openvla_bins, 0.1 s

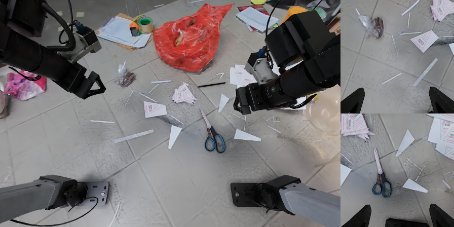R 233 -27 404, -3 20 98, 99 -15 6, 81. L -230 -92 399, 21 10 97, 83 52 -23, 92. Camera 552, -1 -42 -91

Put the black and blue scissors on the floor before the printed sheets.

124 133 135 124 128 126 224 134 129 133 126 130 135 255
